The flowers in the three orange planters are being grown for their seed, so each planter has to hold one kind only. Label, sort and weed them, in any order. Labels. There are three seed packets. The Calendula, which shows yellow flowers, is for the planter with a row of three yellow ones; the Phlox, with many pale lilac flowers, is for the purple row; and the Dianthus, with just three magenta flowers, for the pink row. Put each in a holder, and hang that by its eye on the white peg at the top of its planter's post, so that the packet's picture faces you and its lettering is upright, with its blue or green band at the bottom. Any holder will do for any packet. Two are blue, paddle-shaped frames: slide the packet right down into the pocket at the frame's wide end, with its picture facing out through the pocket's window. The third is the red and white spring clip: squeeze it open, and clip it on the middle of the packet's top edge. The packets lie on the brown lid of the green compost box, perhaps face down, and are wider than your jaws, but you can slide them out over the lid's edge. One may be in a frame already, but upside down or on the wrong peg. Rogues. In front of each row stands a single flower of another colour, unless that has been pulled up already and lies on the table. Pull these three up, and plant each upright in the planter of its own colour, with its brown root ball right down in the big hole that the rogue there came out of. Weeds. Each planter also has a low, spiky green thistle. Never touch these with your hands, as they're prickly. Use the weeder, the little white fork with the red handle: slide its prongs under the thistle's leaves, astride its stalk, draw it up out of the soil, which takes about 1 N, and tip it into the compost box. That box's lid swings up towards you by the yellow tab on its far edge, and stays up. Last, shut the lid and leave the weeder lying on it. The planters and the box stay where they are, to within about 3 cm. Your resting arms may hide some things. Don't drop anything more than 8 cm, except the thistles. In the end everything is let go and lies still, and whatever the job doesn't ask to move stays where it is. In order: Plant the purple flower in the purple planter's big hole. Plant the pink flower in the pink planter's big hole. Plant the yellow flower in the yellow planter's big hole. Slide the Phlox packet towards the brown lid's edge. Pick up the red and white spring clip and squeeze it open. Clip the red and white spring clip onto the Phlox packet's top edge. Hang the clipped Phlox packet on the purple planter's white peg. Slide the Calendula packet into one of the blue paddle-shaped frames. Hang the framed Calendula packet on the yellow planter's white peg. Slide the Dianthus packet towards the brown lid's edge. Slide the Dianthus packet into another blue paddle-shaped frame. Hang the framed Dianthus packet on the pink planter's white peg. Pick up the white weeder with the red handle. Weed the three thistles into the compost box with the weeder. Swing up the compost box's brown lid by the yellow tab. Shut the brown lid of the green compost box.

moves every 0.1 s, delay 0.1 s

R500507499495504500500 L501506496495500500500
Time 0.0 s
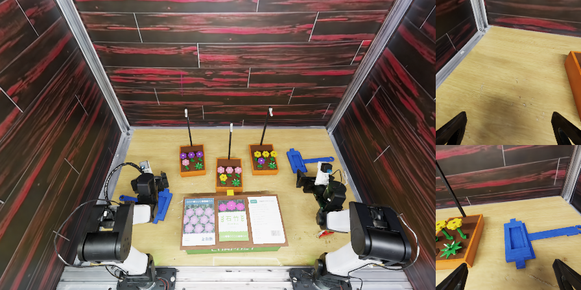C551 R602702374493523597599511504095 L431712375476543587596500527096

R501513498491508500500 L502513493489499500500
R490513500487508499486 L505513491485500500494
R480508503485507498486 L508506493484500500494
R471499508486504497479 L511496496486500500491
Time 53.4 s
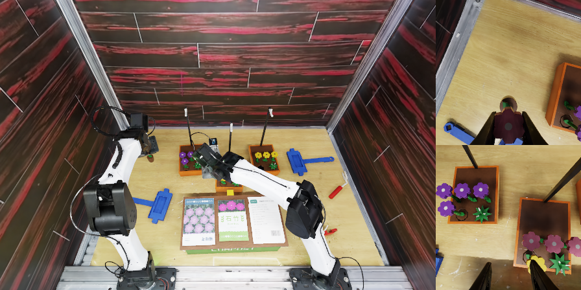C551 R501694371490581558599504512044 L430689391484586549594499534030

R527515487490501496500
R522511489492500497500
R516512491493500497500
R513515492494499497500
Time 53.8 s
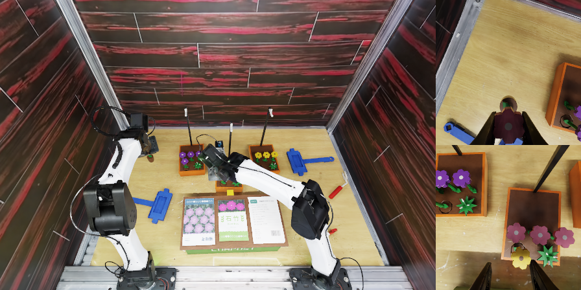C551 R507696369492584554599502511044 L430689391484586549594499534030

R511517493495499497500
R510518494495499497500
R509515496496499498500
R507510497497499499500
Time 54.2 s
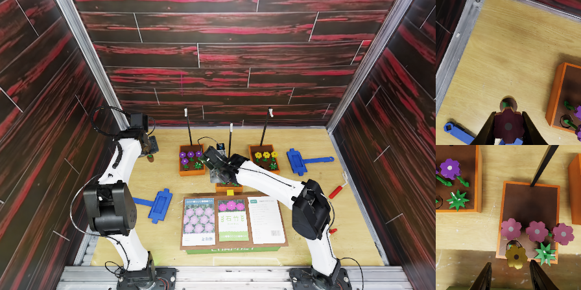C551 R509699368494585552599501510044 L430689391484586549594499534030

R507509497497499499500
R506507496497499499500
R506506496497499499500
R507506495496499498500
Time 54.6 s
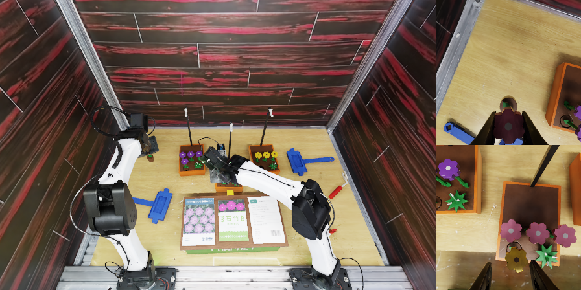C551 R508700369494585552599501510044 L430689391484586549594499534030

R507506495496499498500
R507506495496499498500
R506505495497499498500
R504503496498499498500
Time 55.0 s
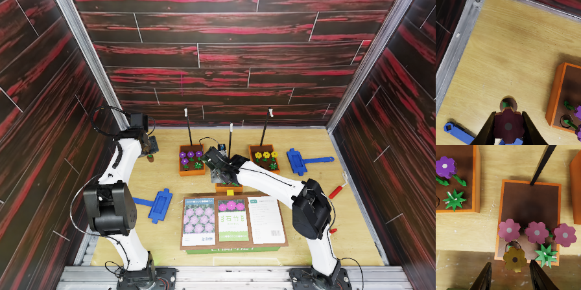C551 R509701368494586551600501510044 L430689391484586549594499534030

R502501498
hold
hold
hold
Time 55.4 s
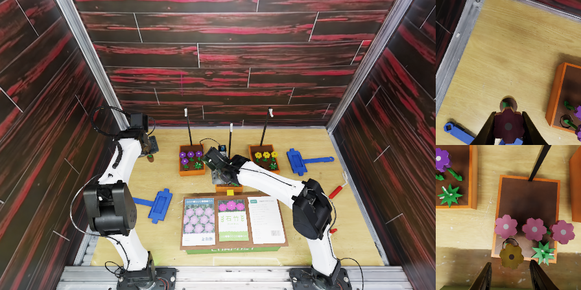C551 R510702368495587549599500511044 L430689391484586549594499534030

hold
R499506502
R499511503
R500514503
R499512504
R498510505
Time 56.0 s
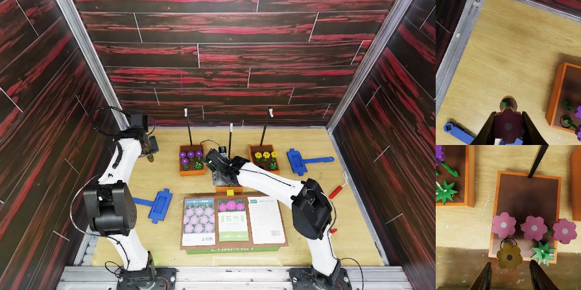C551 R511705367496587549599499511044 L430689391484586549594499534030

R496509506
R497512506
R497513506500499501500
R497515506
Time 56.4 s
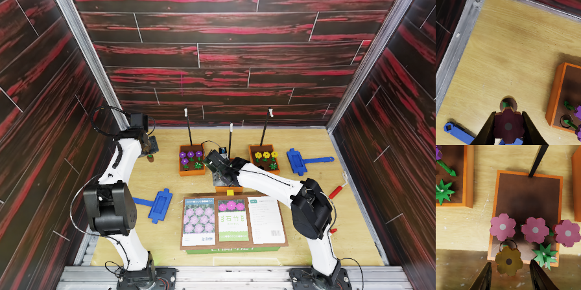C551 R511706368495587549599499511044 L430689391484586549594499534030

R497514505
R497513504
R497512502
R497511502
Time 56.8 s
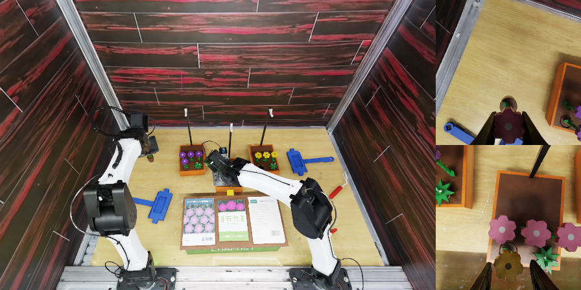C551 R511706368494587549599500512044 L430689391484586549594499534030

R497511502
R498511502
R498510502
R499510501
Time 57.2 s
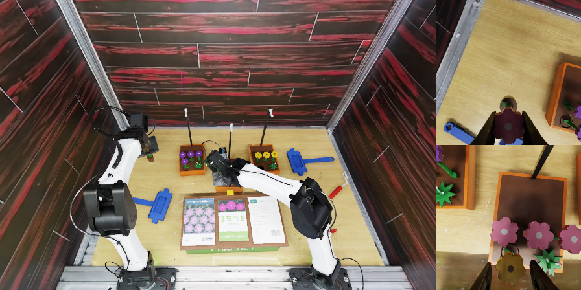C551 R511707369493586550599501512044 L430689391484586549594499534030

R500507500
R501503500
hold
hold
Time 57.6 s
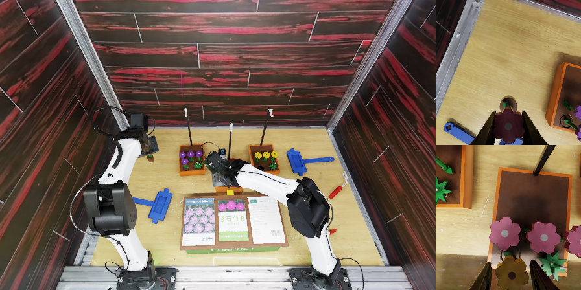C551 R510709369494587549599500512044 L430689391484586549594499534030

hold
R500499500500500499472
R500499500500500499472
R500499500500500499485
R500499500500500499486
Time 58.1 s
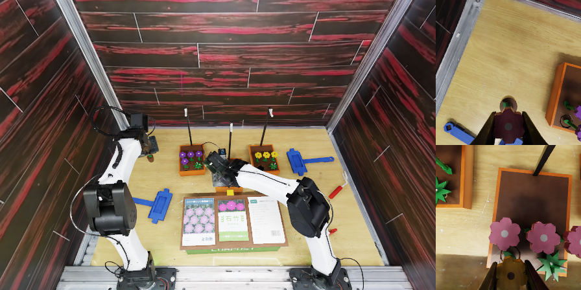C551 R510709369494587549599500512031 L430689391484586549594499534030

R500499500500500500486
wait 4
R503497497499500498490
R506494495498500497490
R506489495498500497490 L506497500504498499490
R507485494498500496490 L511494500508497499490
R507482494498500497490 L522494491509497498490
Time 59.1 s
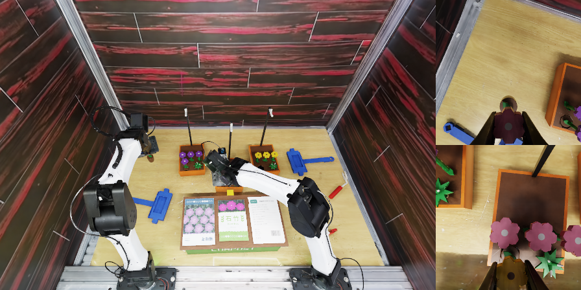C551 R511707369495587549599500512031 L430689391484586549594498535030

R508481494498500497490 L533492484509498498490
R508484493498500497490 L532490486508499499490
R508481493498500496490 L531492485506500499490
R509478493499499496490 L529497482503501499490
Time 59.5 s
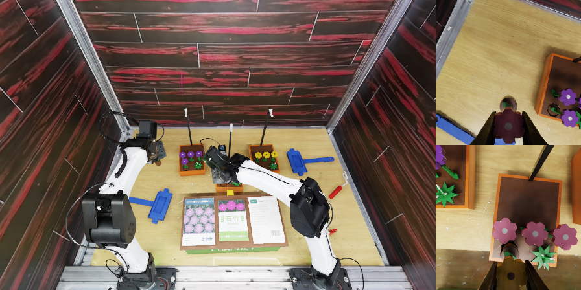C551 R511703369496588548599499512031 L439689385486583553594495534030

R509475492499498496490 L532503477500502499490
R507481494500498497490 L524501483
R506474496504495499490 L525501482499501499490
R506467497507492501490 L527503479498502499490
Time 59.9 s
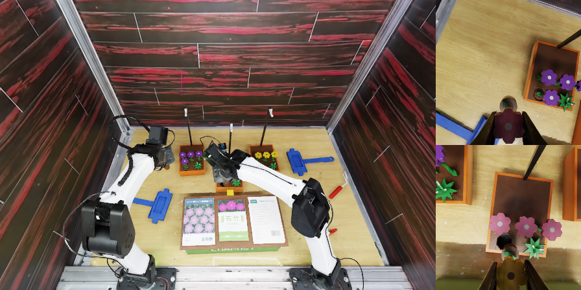C551 R513699367499589545599495514031 L449689380489583555595493530030

R506458498510490503490 L534506473496504499490
R505460498509492504490 L525504478497503499490
R510461502508493507490 L525503480497503499490
R517467504506494508490 L528504479497503499490
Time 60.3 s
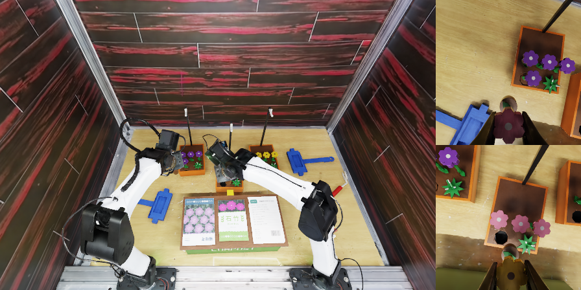C551 R514692366495587548597494522031 L459690375493584553596492525030

R523470504503494509490 L535505476497505499490
R528471507502494509490 L540505475496506499490
R529474509502494510490 L538505477497506499490
R529480509501494508490 L536504479497506499490
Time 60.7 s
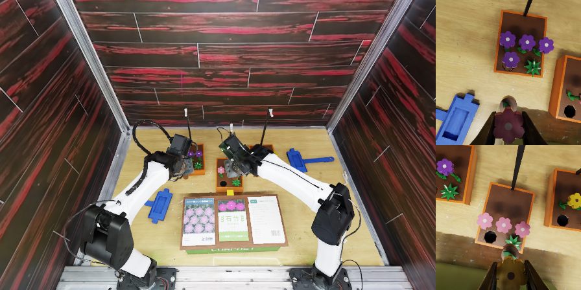C551 R524687368490587548597497525031 L471691369499586552598490518030

R528486515502496507490 L536504483497506501490
R526489520504498506490 L536505486497507503490
R526492524506499505490 L536505489497508505490
R516489517506499505490 L524504495498505504490
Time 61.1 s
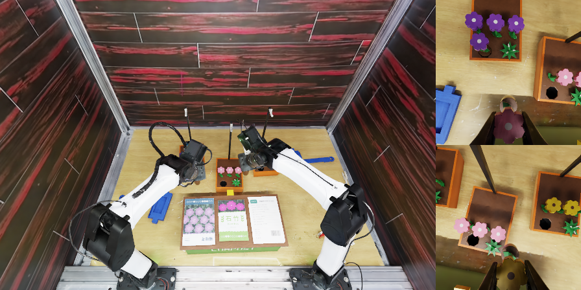C551 R536687374488588546597500524031 L484692363505587549599490508030

R514491520507500504490 L524503501498503505490
R515494523507501504490 L528502505499502506490
R520500528506502503490 L537502508499502507490
R516501523504502502490 L528504503499502506490
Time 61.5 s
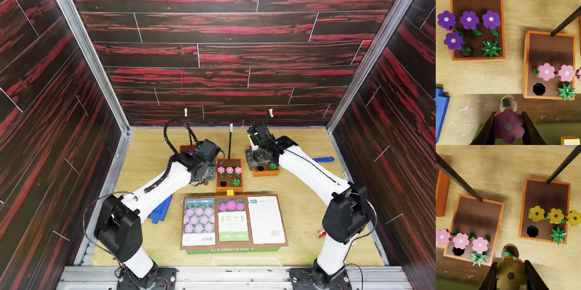C551 R543687380489587549598500522031 L494692364505587548600493502030

R513509520502502502490 L522506504499500505490
R509514517501501501490 L518507505500499504490
R508514517501501502490 L521506508501500503490
R509513516501502502490 L522508506
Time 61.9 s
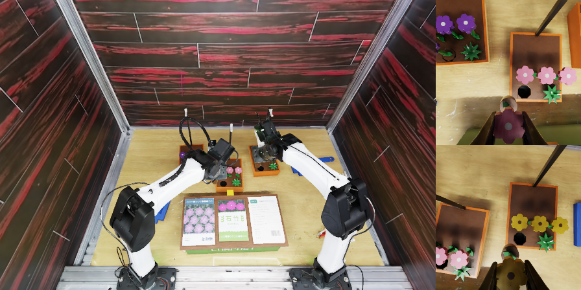C551 R549691386492587549598499518031 L502693366504588548600496500030

R508511514501502502490 L519506505
R504507510 L513504505
R500506507502500502490 L509505504501500502490
R498506505502500502490 L506508502
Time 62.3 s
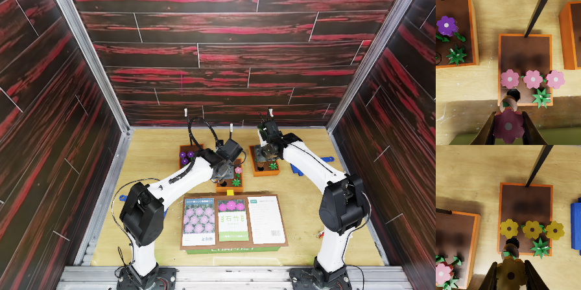C551 R553695389494588548599499515031 L508695367504587548600496498030

R499509505 L506509502
R500511504 L508511502
R501511504 L508511502
R501510505 L508512503
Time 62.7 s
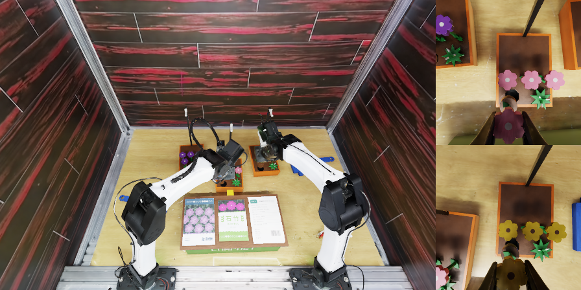C551 R553697389495588548599498514031 L509696368504588548600496498030

R499506505502500502490 L506509502
R497503505502500502490 L505507502
R497501504502500503490 L504505501
R497500504502500503490 L503505501
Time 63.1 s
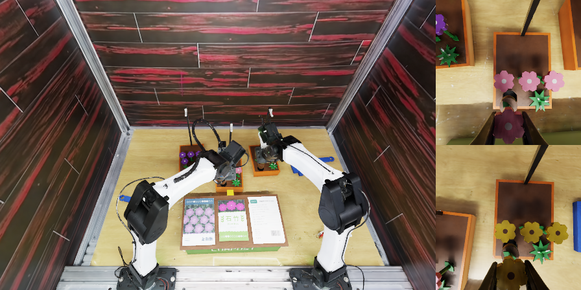C551 R554699389495588547599498514031 L510697368504588548600496498030

R497499504502500503490 L503505501
R497499504502500503490 L503505501
R497499503 L502504501
R498500501 L501501501
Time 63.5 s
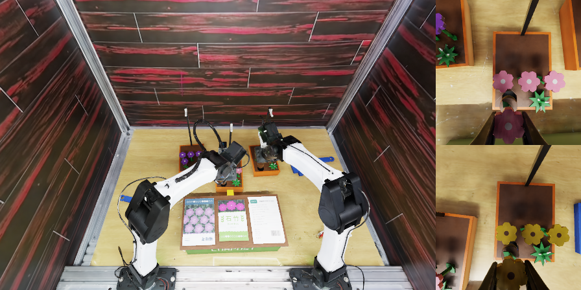C551 R554699390494587548599499514031 L511699368503588548600498498030

L500498501
L501497501
L501498501
hold
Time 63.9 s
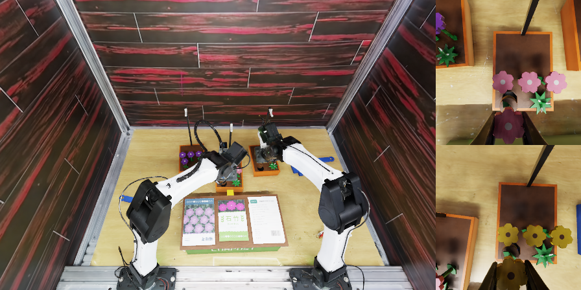C551 R553699390493587548599500515031 L511699368502587549600498498030

hold
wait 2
R503501498
R505502497
R506503496
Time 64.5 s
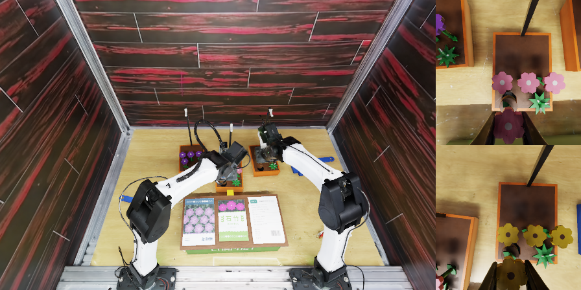C551 R554700390493587548599500514031 L511699368503587549600498498030

R505498498
R502493500503499501490
R500489501503499501490
R499488500503499500490
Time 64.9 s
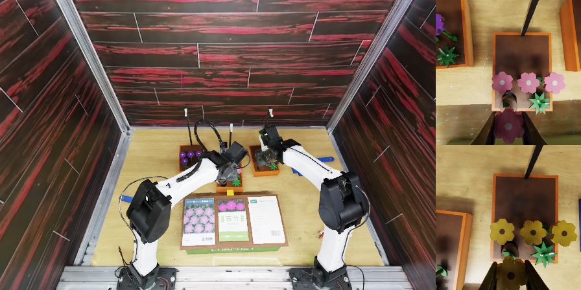C551 R555704389494588546599500513031 L511699368503587549600498498030

R499488500503499500490
R500488500503499500490
R500489500503499500490
R500492500
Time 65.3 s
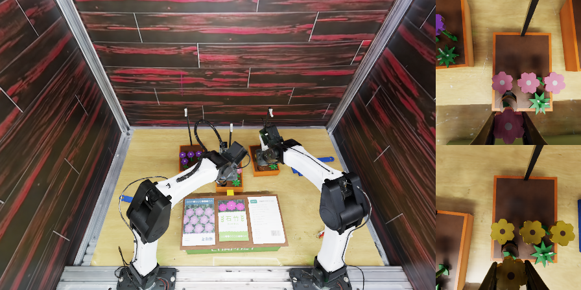C551 R555702389493588548599500513031 L511699368503587549600498498030

R500497500
hold
R500502500
R500502500
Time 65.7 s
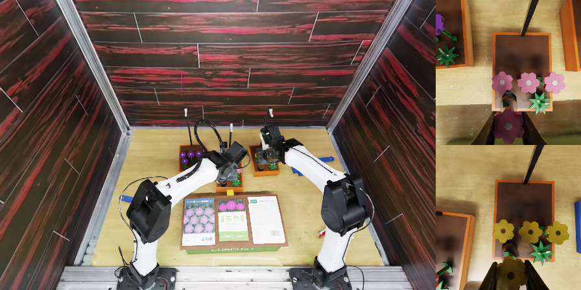C551 R555700389493587549599501514031 L511699368503587549600498498030

R500502500
R500502501
R501502501
R501502501
R500502500
R499502500
R500502500
R500502500
hold
R500502500
R500502500
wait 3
L500503500
R500502500 L501506500
L501509500
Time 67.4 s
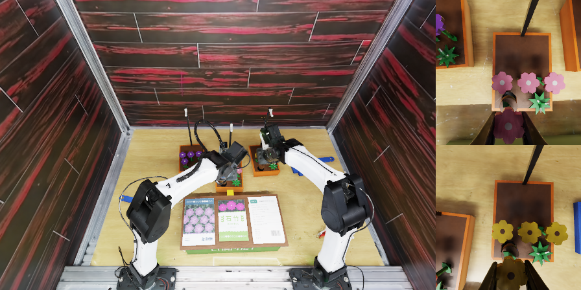C551 R555700389493587549599500514031 L511699368503587549600498498030

L500511500
L499514498
L498516497
L498517497
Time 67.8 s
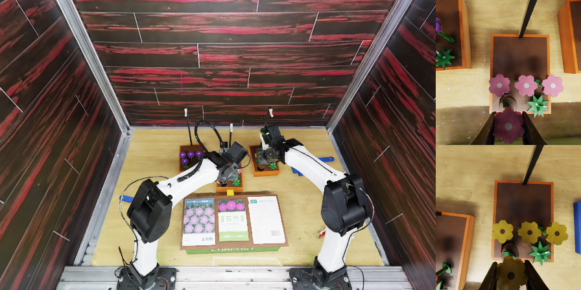C551 R555700389493587549599500514031 L512700369503587550600497498030

L498515498
L499515498
L498515498
L498517498
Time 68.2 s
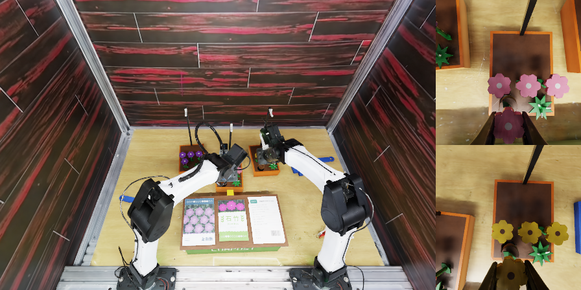C551 R555700389493587549599500514031 L512702369503587550600497498030

L499518498
L499516498
L499514499
L499514499
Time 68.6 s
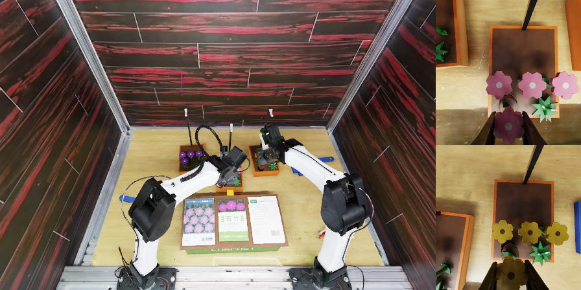C551 R555700389493587549599500514031 L511706369503587549600498498030

L500513499
L500511499
L499508499
L499507499
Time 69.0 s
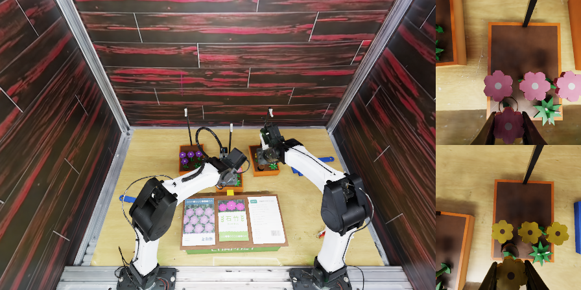C551 R555700389493587549599500514031 L511708369503587549600498498030

L499506499
L499506499
L499505499
L499504499
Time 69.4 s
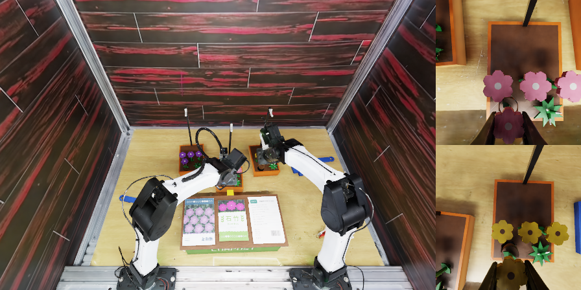C551 R555700389493587549599500514031 L511708369503587549600498498030

L499503499
hold
hold
R500503500
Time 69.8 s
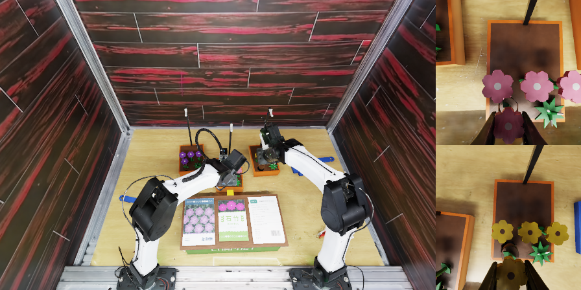C551 R555700389493587549599500514031 L511709369503587549600498498030

R500506500
R500509500
R500508500
R500508501
R500507501
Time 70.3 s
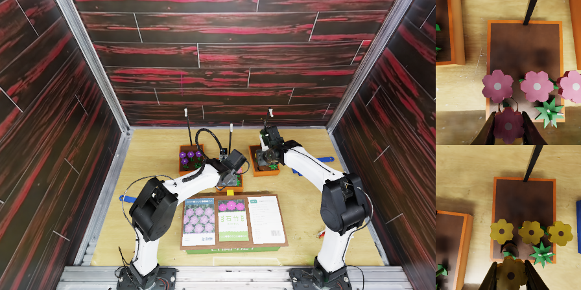C551 R555703389493587549599500514031 L511709369503587549600498498030

R500508501
R500507500
R499507501
R500508500
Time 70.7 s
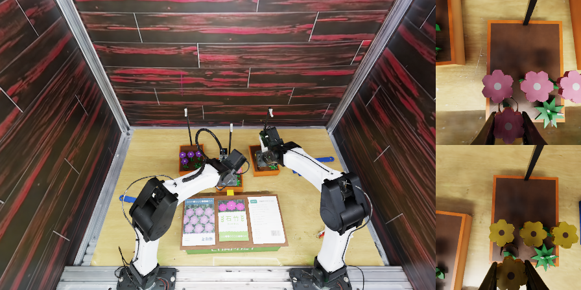C551 R555705389493587549599500514031 L511709369503587549600498498030

R500510500
R500509501
R500509501
R500508501
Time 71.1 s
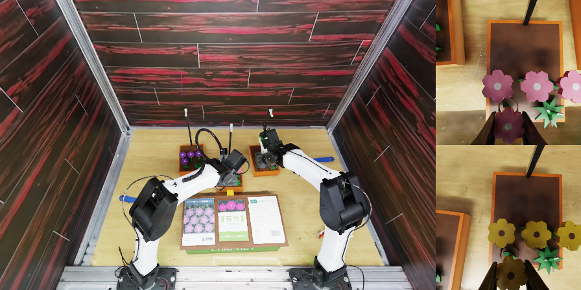C551 R555707389493587549599500514031 L511709369503587549600498498030

R501509501
R501507501
R501504501
hold
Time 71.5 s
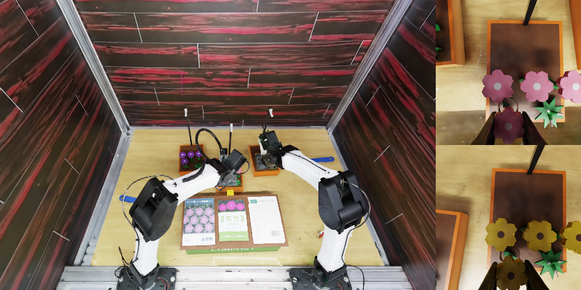C551 R555709389493587549599500514031 L511709369503587549600498498030

hold
hold
R500501500500500500514 L500500500500500501515
R500501500500500500514 L499500500500500501515
R500501500500500500511 L500500500500500500512
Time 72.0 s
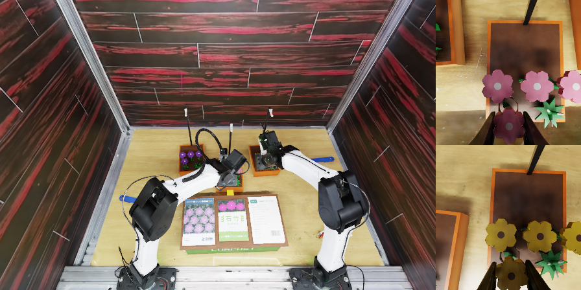C551 R555709390493587549599500514043 L511709368503587549600498498043

hold
R501502499 L501498501
R500502499 L501498501
R501501497 L500498500500500500500
R501501496498500500500 L499498499499500501500
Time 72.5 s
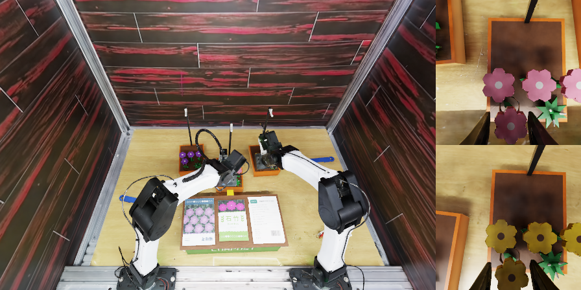C551 R555710390493587549599500514044 L511710368502587549600498498043

R503495493496500499500 L496492496498500503500
R503488490495500498500 L493485493496500504500
R505477487494504500500 L497474490496500500500
R506466488495509503500 L502465487496499495500
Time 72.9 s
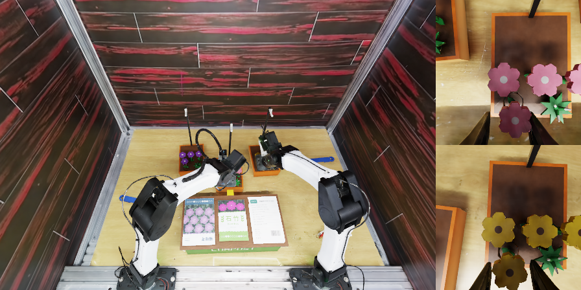C551 R556710388494589546599499514044 L510709367500589546600501498043

R510462486496514506505 L506462476495498489500
R513461483497518508505 L509457467495498483500
R514463483499517508500 L509458468497498482500
R517466481499517508500 L506465463495499483500
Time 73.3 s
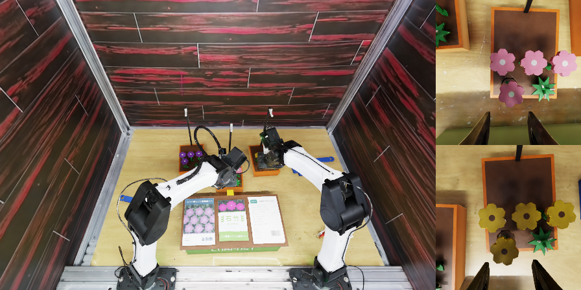C551 R558705384496591541600503503048 L511701361506591542600494500043

R519469479498517508500 L503477457493499486500
R522474475497517508500 L501483452491500487500
R525480470495517508505 L502483450491501487500
R526485465493516508505 L502480451491501485500
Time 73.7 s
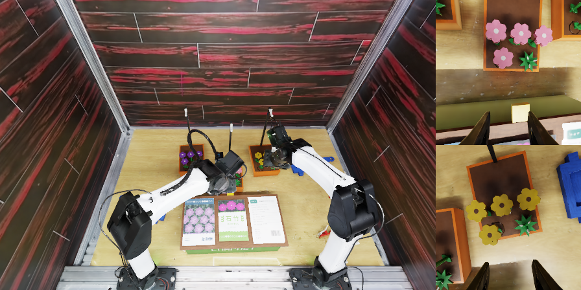C551 R564698379498592540598509485051 L512694347519591536598480501043

R525486464493516508500 L503480451491501484500
R517488472495511506500 L502485464493500488500
R517489472495511506500 L501487463493501488500
R518491470495511507500 L500489461492501488500
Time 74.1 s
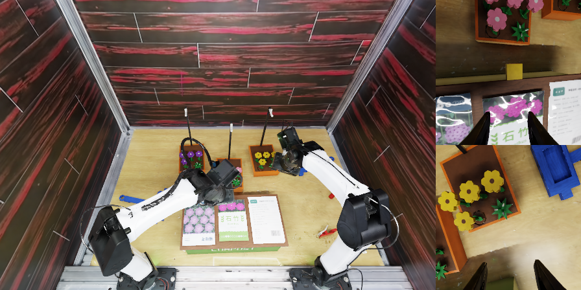C551 R571697372499593536595512472053 L512691336528591530595470501043

R523492466493513507500 L498489453491502486500
R519490471495511506500 L501486463493502487500
R519491469495512507505 L498493464494503489500
R522495465494514507505 L495502464494503491500
